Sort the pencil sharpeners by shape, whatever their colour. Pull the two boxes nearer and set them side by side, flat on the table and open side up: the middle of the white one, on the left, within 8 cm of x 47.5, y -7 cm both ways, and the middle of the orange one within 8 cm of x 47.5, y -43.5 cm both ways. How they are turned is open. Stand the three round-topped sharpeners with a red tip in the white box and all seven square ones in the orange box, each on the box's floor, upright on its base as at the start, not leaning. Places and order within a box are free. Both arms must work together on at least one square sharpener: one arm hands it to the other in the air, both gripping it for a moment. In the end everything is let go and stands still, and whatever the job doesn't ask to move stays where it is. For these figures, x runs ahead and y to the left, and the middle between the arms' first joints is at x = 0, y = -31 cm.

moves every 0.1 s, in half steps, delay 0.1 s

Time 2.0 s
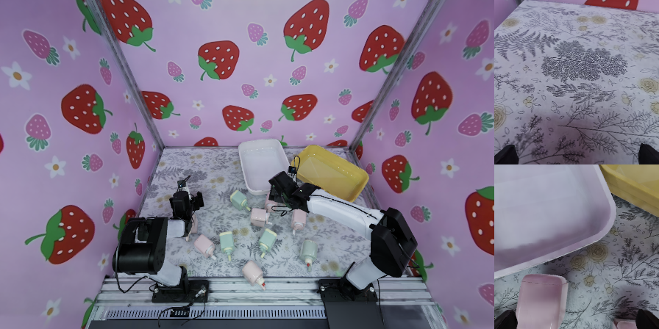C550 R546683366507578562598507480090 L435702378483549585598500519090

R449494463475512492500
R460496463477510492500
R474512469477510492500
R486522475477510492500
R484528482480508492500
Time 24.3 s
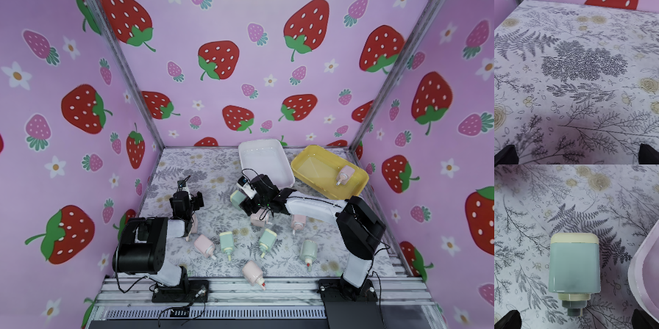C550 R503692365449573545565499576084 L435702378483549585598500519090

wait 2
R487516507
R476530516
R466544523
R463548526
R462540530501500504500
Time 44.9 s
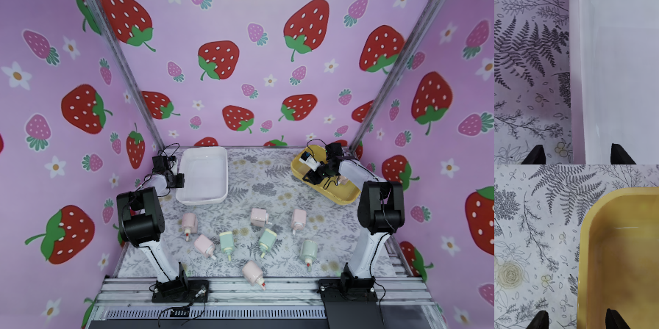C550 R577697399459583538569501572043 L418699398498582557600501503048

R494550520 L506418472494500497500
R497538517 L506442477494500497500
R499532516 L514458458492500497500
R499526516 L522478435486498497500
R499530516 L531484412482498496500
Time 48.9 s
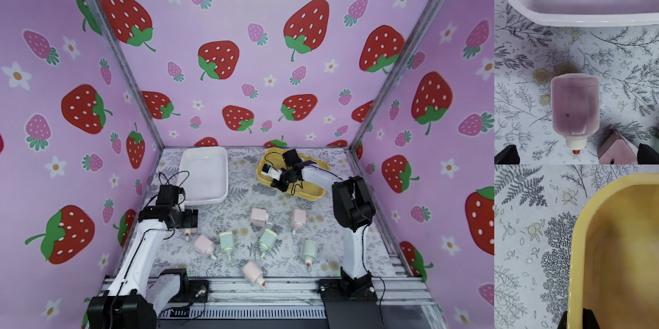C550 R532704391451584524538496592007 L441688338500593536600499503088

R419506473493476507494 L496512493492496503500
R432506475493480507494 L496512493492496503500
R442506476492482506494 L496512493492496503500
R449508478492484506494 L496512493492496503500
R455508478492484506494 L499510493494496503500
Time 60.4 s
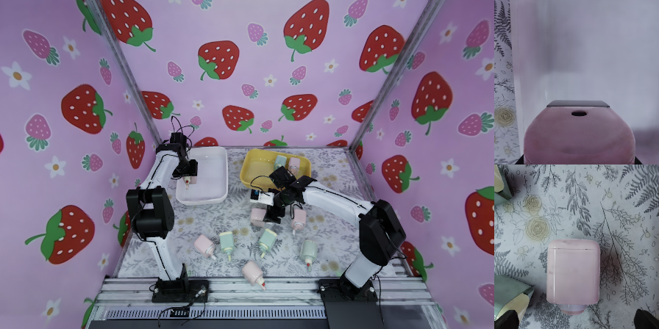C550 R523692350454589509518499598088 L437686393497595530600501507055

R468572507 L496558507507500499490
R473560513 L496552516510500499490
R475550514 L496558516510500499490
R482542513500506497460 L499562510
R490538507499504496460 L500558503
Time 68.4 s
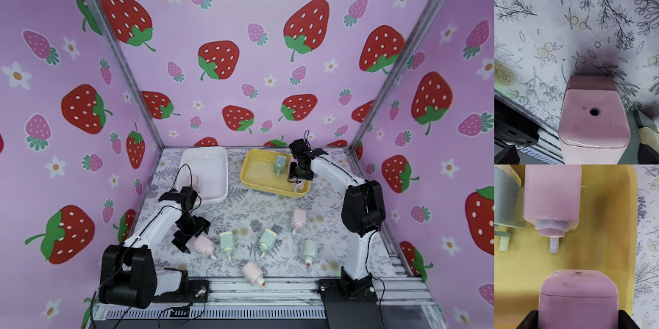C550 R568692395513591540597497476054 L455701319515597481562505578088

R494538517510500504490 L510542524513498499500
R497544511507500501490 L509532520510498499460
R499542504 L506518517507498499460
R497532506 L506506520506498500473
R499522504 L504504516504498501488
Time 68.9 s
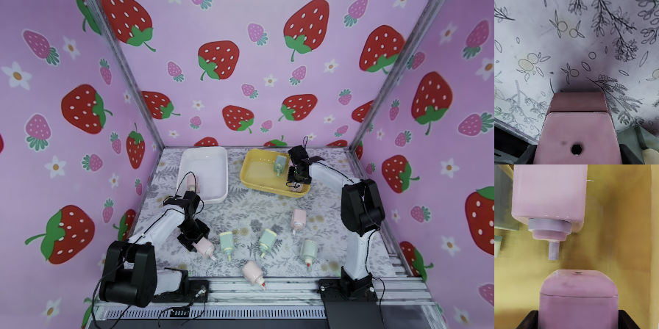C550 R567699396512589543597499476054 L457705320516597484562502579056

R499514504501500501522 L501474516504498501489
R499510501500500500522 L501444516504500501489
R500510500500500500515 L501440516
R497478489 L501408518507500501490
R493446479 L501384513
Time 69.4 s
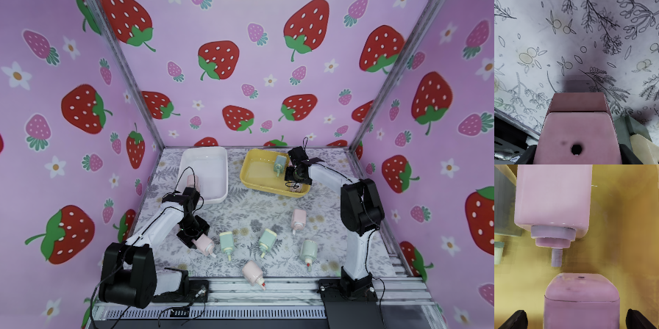C550 R567699398511588546597500476074 L457699322516598486562501579056

R469420458507490496500 L506372540507502510490
R447396442518480496500 L507376564511506517490
R430412431524474496500 L509418574511506523490
R428440437525472494500 L505456578510506527490
R438472449525474494500 L500476579513504527490
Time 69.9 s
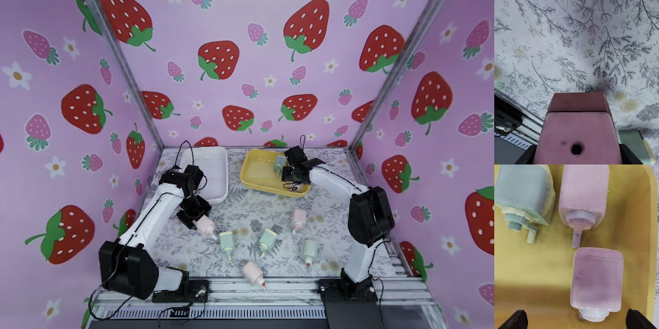C550 R558686389507583556599501486074 L461679335509599493566499576056

R465492470517482494500 L496482561513502521490
R462486473520482497500 L499480572518502521490
R452472475525480500500 L502480583521504521490
R439468462530474498500 L507480603526506523490
R425464454533470501500 L506482607527506524490
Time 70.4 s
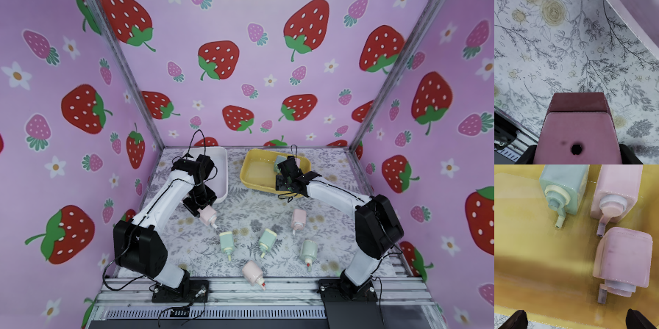C550 R550688383503578563600499496074 L462677345498600498568503573056

R423464455537468503500 L505480603528506523490
R436468465533474504500 L502480589526504520490
R435466466534474506500 L499480575524504515490
R429462466535474507500 L499482564521502515490
R436464465533476507500 L499482555520502511490
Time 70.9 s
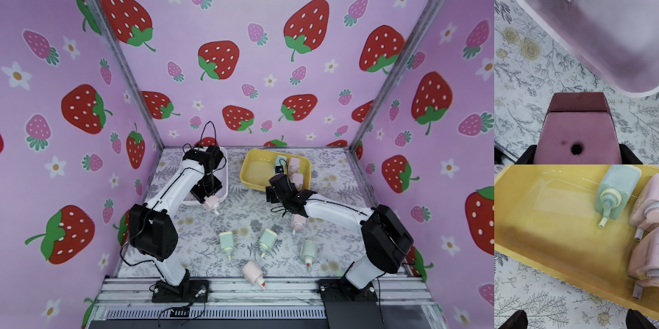C550 R537686374490566574599499514074 L463676358488599507571504571056

R431462462534474508500 L500484545517502508490
R429458461537474511500 L499486535514502506490
R438462463533476510500 L497486531514502506490
R432460461533474513500 L499486530513502504490
R428456459535472515500 L499486530513502504490
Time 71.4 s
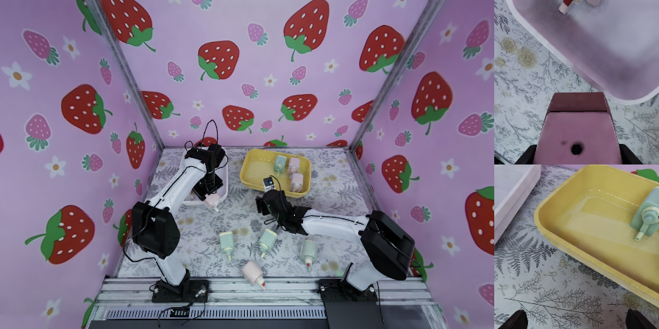C550 R523685365474552582595498531074 L464676361486599509571504570056

R435458461533474515500 L499486530513502504490
R431460456533474515515 L499486530513502504490
R425460456533474518515 L499486530513502504490
R432470458530476515508 L499486530513502504490
R429480455528472514500 L500486528513502504490
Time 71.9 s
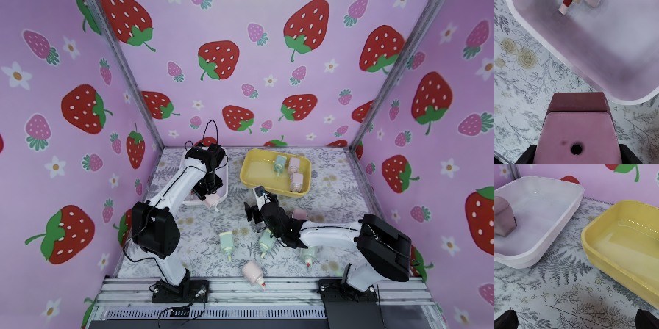C550 R511680357458535584589500545089 L463676361486598510571503570056

R429482452528472514500 L500488525510500504490
R435480455526474514500 L500492517506500503490
R428478448526470517500 L500496511
R428476448526470520500 L499498507
R431478448524470518500 L499496504
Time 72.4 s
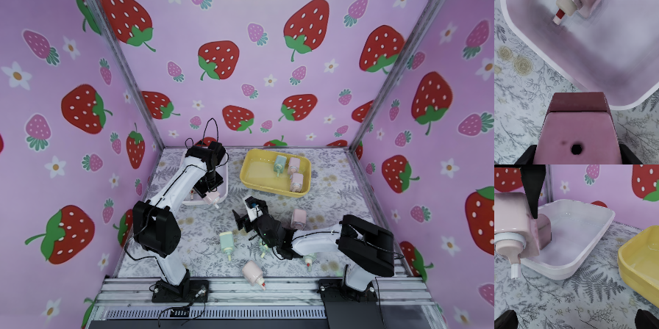C550 R499679350445519581582500557089 L464675364485598513571502570056

R433482462521472515500 L499496504
R441480478517478514500 L499496504
R445476487514482511500 L499496504
R448474490511482511500 L499496504
R455476489510484510500 L499496504
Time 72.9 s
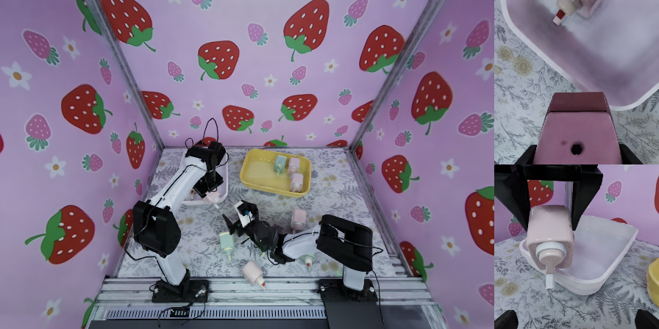C550 R489678347436508576577500564089 L463675364484598513571502570056

R462484490509486506500 L500496506
R467492493506488503500 L500498503
R469492497504488501500
R472494500504490501500
R473496502503490500500
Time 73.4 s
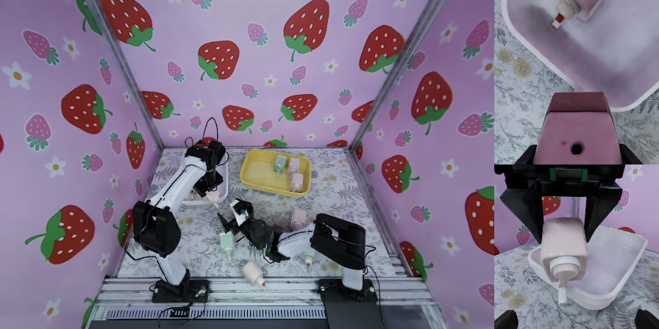C550 R484676348434504575575501566089 L463674365484598514571501571056

R477500497504490499500
R483502494503492497500
R487504493503492497500
R487502493503492497500
R487502493503492497500
R487502493503492497500
R487502493501492499500
R487502493501492499500
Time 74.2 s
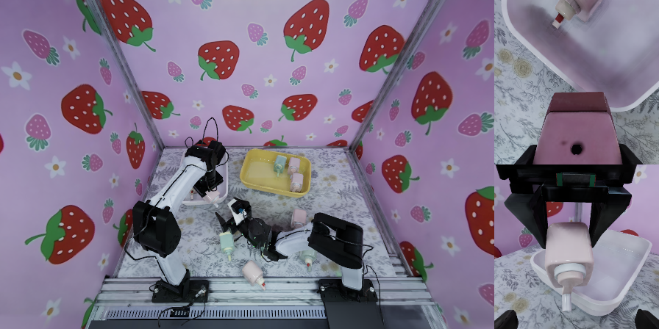C550 R482676348432503574574501568089 L463674365484598514571501571056

R490502493501494499500
R491502494
R491502494
R491502494
R491500494
R491500494
R493500496
R493500496
R494502494
R494502494
R494502494
R494502494
R494502494
R496502496
R496502496
R496500496
R496500496
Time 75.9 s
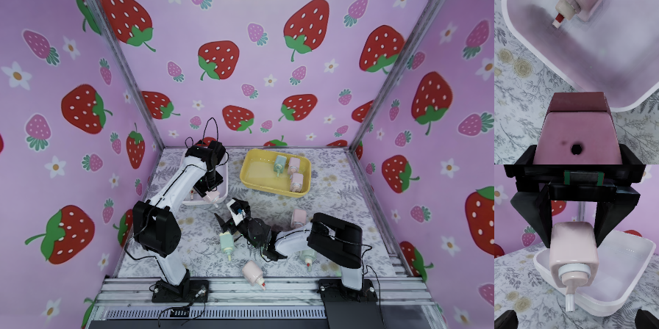C550 R482676348431503573573500569089 L463674364484598514571502571056

R497500497
R480500514
R465498530
R452500543
R452506545
R453512544499498493500
R453514541499496493500
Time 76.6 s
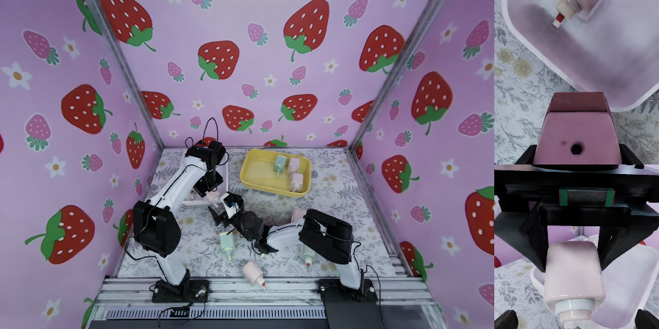C550 R474674355432500573573501568089 L463674364484598514571502571056

R462516533499496493500
R469516526499496493500
R482518510497496492460
R489514503497496494460
R496512499497498494474
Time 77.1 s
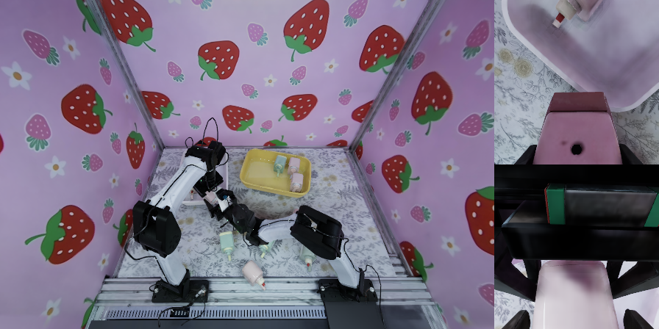C550 R468675361431501572572500569056 L463674365484598514571501571056

R497512500497498494488
R497512500497498494489
R497512500497498494489
R497512500
R497512500
R497512500
R499510499
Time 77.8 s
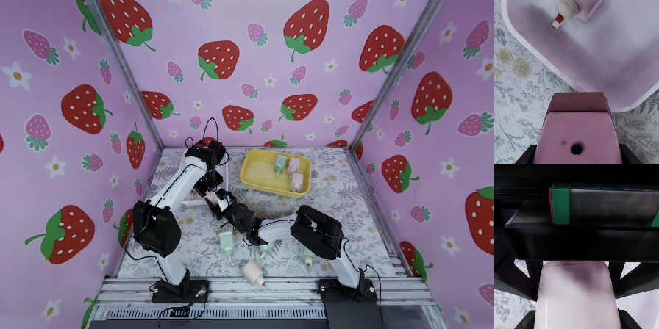C550 R468675361431501572572500569056 L463674365484598515571501571056

R497512497
R499510496
R500510497 L501500499500502500534
R499510496 L501500499500500500534
R500504497 L501500499500500500523
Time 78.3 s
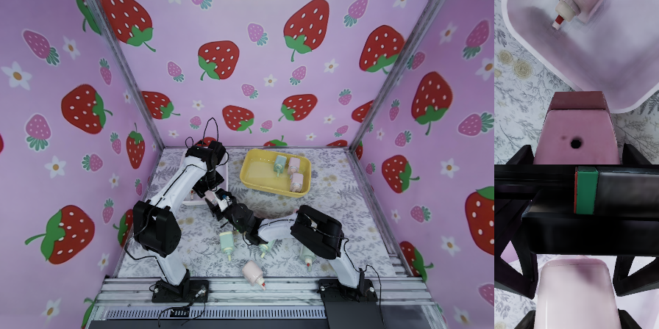C550 R468678361430507571571499570056 L463674365483598515571501570087

R501484499504500507490
R500468500507502513490
R500464500509502514490
R500462500509502514490
R507456493509502514490 L503478494506502497500
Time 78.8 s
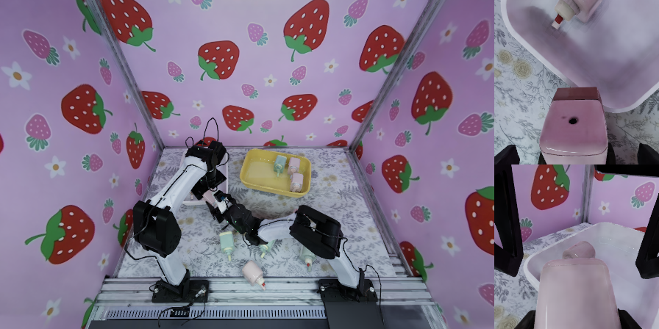C550 R467681361430511571571497570056 L463674365483598515571501570088

R514448486507502516490 L507458493511504497500
R528442474507502516490 L511428489520506494500
R539430466509502517490 L513402487528506491500
R535410470510502521490 L507406493527504493500
R538394504511512523490 L501432499520500494500
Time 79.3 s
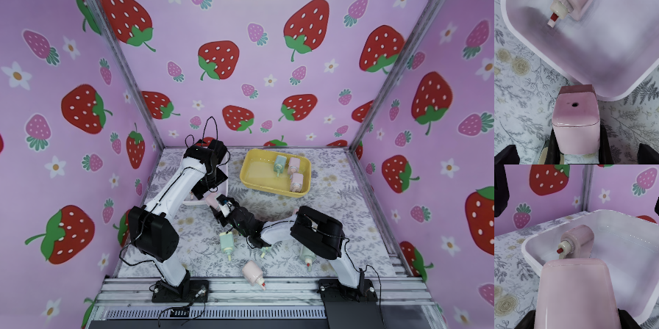C550 R472686358431516570570495571056 L466665363487596523574493567088

R545398539509524520490 L497466500510498499500
R541414541507522518490 L496484501
R550424555504528516490 L497486503
R555422566503532514490 L497484506507498499500
R560414573501536516490 L497484506507498499500
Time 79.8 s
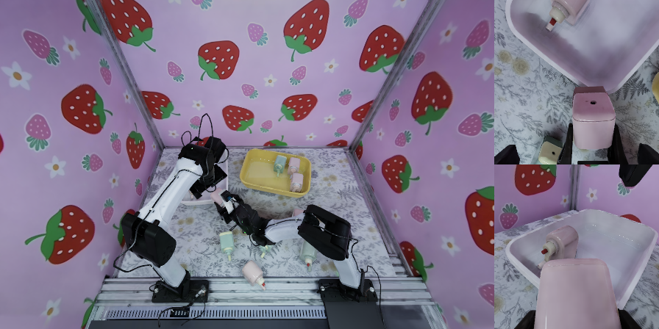C550 R477684363437519575576494565056 L466663362488596524574493567088

R561404580503538517490 L497484506507498499500
R563400582504540518490 L497484506507498499500
R561404578504538518490 L499484507507498499500
R563410576503538517490 L499484507507498499500
R564414578501540516490 L497484506507498499500
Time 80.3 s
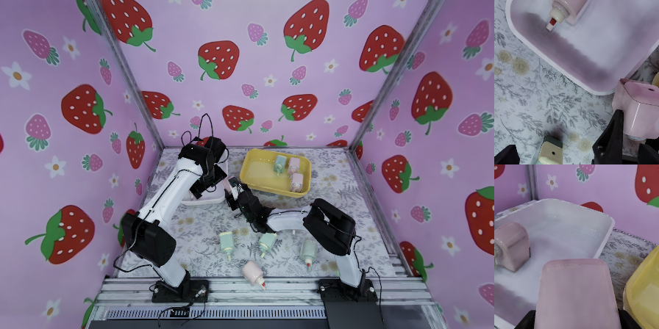C550 R489683379456526586588493547056 L466663362488596524574493567088

R563414576503538517490 L497484506507498499500
R563416576503540517490 L506494486508506503500
R565426576501540516490 L513502465511512506500
R563434573501540513490 L518510448511516508500
R561446572500538511490 L520514441514518508500
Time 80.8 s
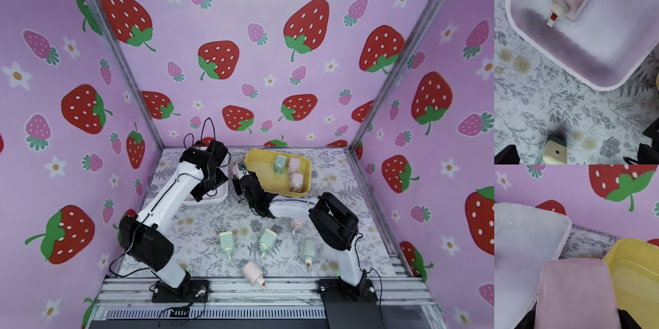C550 R499678392472530591595494531056 L467664357487596525577494564088

R560462570497538508490 L521516442517518508500
R558476569496538507490 L521522439518518510500
R547482552497530506490 L517512460516512507500
R548480551499530507490 L517512463517510506500
R550474555499532507490 L518516459518512507500
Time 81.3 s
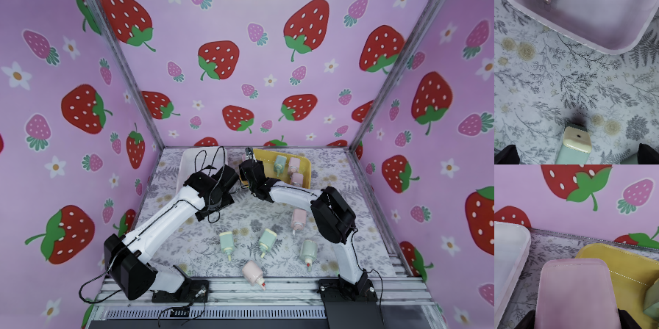C550 R509676406491537592599495512056 L472669343485593533587497549088

R553466566500536508490 L522526441517516508500
R545466554503532508490 L515516456516510504500
R551470551501532507490 L515514459517508503500
R551476551500532506490 L517518455518508504500
R554474562500536506490 L522524438518514507500
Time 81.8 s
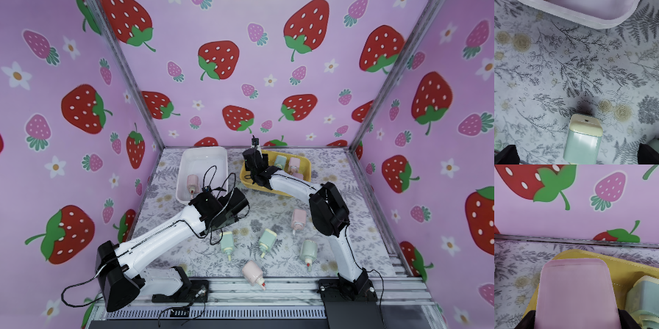C550 R517675417504542590600496497056 L477675330485590541594500535088

R544474547503530506490 L514516455516508504500
R548482539503530506490 L511516458517506503500
R545488534501528504490 L513518453518506501500
R540486537503526506490 L515524442518510504500
R533484530504524504490 L511518455516506501500
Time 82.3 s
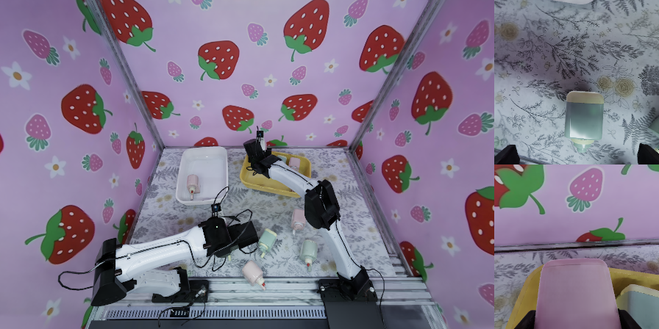C550 R523676426515547587599497485056 L483680316489586550598501520088

R530490518506520503490 L501522476514500503500
R521490510508516503490 L497530489514498503500
R514490506511514503490 L497534494513500504500
R511488508513512504490 L504530496510500501500
R511490508514512503490 L506520500510500499500
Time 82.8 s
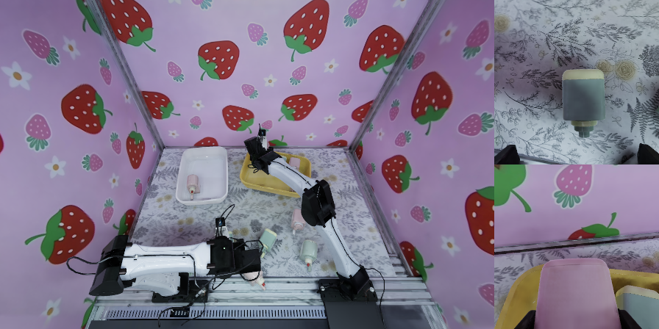C550 R526678427518550585598496481056 L483686311489583555599502516088

R509490508514512503490 L504516507507500499500
R509488508514512503490 L500516511506498500500
R509480511516512504490 L499516516
R509476508516510504490 L497516517
R507476510516510504490 L496516518
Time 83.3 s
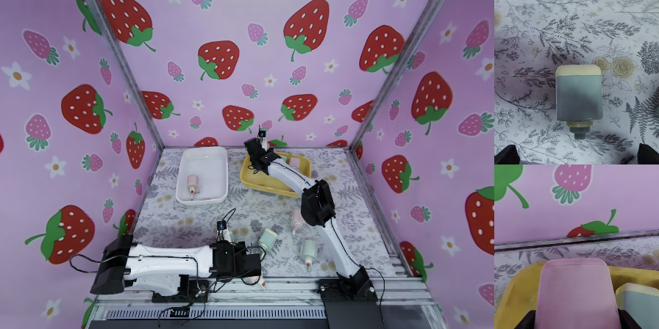C550 R526680427519550584598495481056 L484689312491582556599500516088

R507476510516510504490 L496512516
R509472511516510504490 L497506511
R507472510516510504490 L496504510
R507472510516510504490 L496502510504500504500
R507472510516510504490 L493502510504500504500
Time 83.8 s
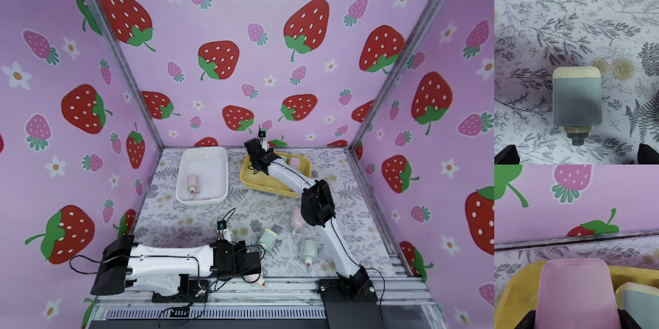C550 R526680427519551584598495481056 L485690312491582556599499516088

R507472510516510504490 L493502510504500504500
R507472510516510504490 L492502509504500504500
R507474510516510504490 L492502509504500504500
R504478507511508503490 L492502509504500504500
R503486503507504504490 L492500509
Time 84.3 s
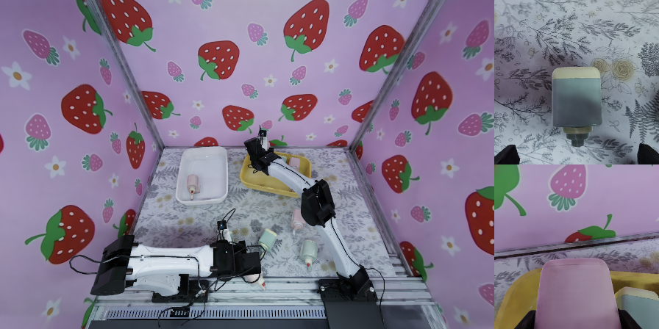C550 R527678428522547586597497477056 L485691312491582556599499516088

R501490501 L493500507
R500490503 L493500507
R500490500 L494500509
R499488501 L493500507
R499488501 L493500507
R499488501 L493500507
R500488500 L493500507
R500488500 L492500509
R500488500 L493500507
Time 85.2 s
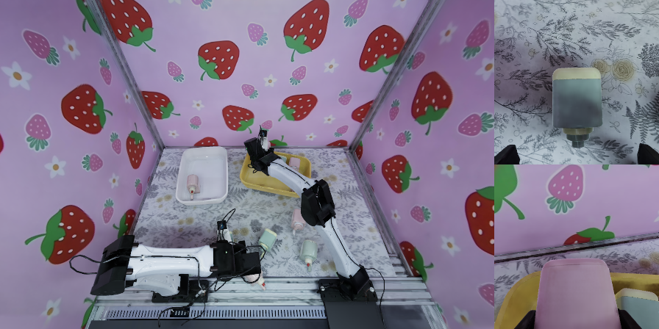C550 R527678428522546586597498476056 L485691313491582557599500516088

R500488500 L494500506
R500488500 L497498506
R500490500 L499498504
R500490500 L497500503
R500490500 L499500504
R500488500 L497500503
R500488500 L497500503
R500518500 L497500503
R500546500 L497500503
R500572500 L497500503
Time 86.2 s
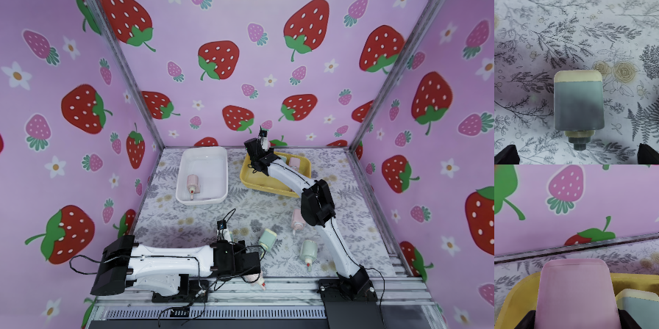C550 R527682428522546586597498476056 L484691313491581557599500516088

R500576503 L497500503
R496550507507500504490
R496552510507500504490
R497562508
R499560507 L500524520499498501500
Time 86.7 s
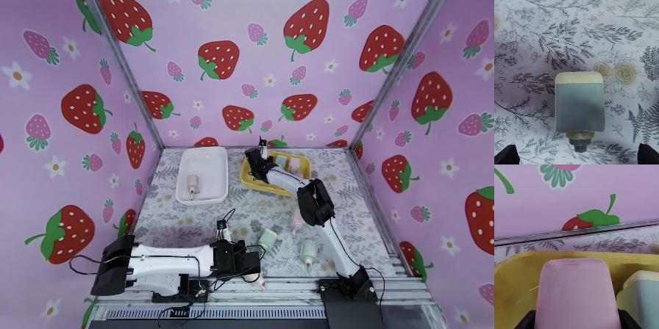C550 R527693428522546586597498476056 L484691313490581558599501516088

R500558506 L500546537499496501500
R499542504 L502566549
R499528504 L510570549
R499514504501500501519 L519558544501506493500
R501512504500500500519 L524546538501506490500
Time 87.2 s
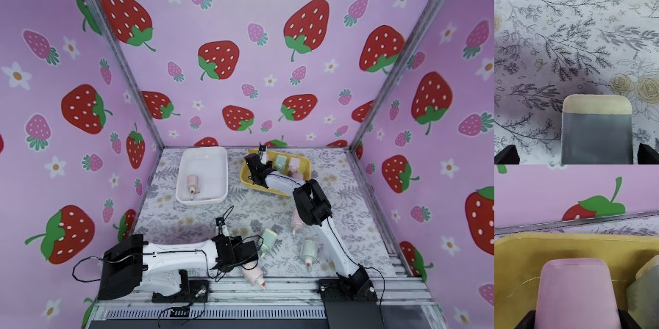C550 R527701428522545587597499476060 L479703322483581556598506521088

R500484494499500499514 L527526524501506490460
R499460484 L527512513501506490460
R499454482 L521504504500506492473
R504432467 L514504500499504496489
R505406455496500501500 L513504499499502496489
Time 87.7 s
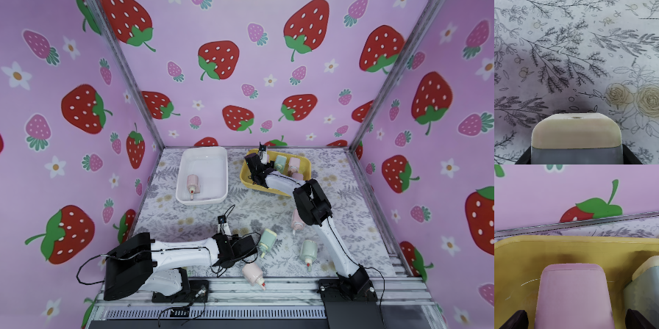C550 R528700428523545586597498475073 L481705325486580558598504519055

R507394439 L511504497497502494489
R510418422493498501500 L511484500
R517456407487496501500 L513462501
R525488398482496499500 L514442503499500493490
R521502422484498499500 L518442504500500492490
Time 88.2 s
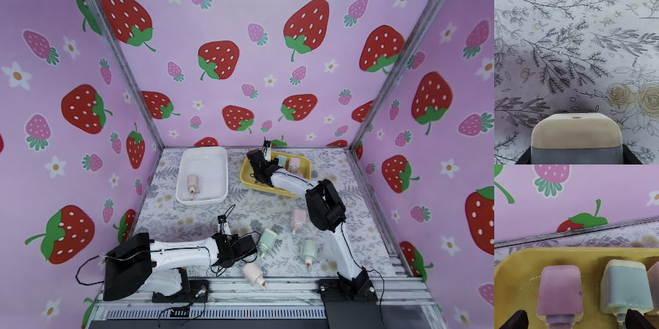C550 R531684417523545586597501474074 L481704325486581557598505518055

R520502424486498500500 L521432515500502492490
R521498419487498501500 L518428524499504496490
R526498402484496501500 L523414534499506496490
R517490424489496503500 L524426527499508493490
R517490424489496503500 L527438538499510493490
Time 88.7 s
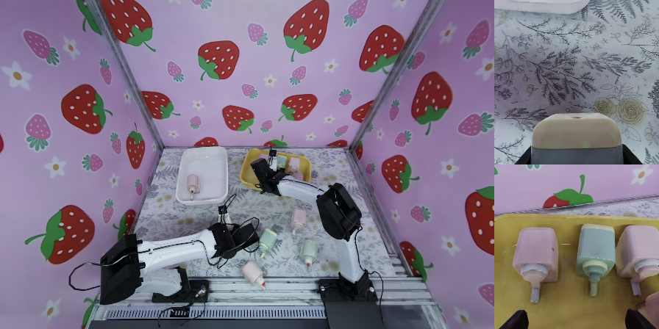C550 R536685401523552583597499474074 L484691330487580558598503518055

R521498419489498503500 L528448548497512494490
R528508401483496500500 L537444565497514494490
R519504421486496500500 L540454554499514493490
R521500422487498501500 L547462558500518492490
R524502416486498503500 L548470565500520492490
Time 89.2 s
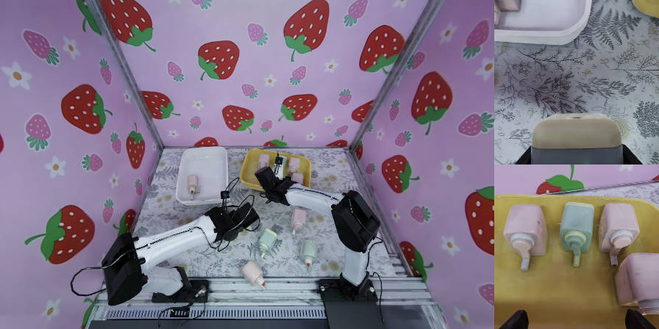C550 R540684389522554581597501474074 L485684339487581557599506514055

R532510399482498499500 L555468583501520490490
R525506418484496499500 L555466569504516487490
R525506418484498499516 L561464572506518486490
R531510412483498500516 L561464578506520486490
R538514397480498497508 L563464593504518484490
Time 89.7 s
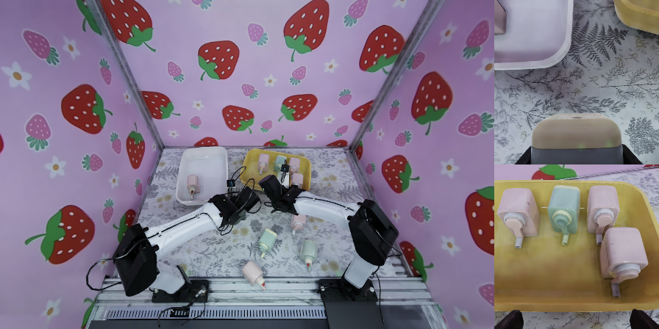C550 R544684375520558579597501474089 L489683351489583555599508507055

R531512415483498497500 L555466578507516484490
R531510415482498499500 L558466575507518484490
R535516411480498497500 L560464579507520484490
R541520394479498496500 L564462595507518484490
R534516412482498496500 L557462579508516483490
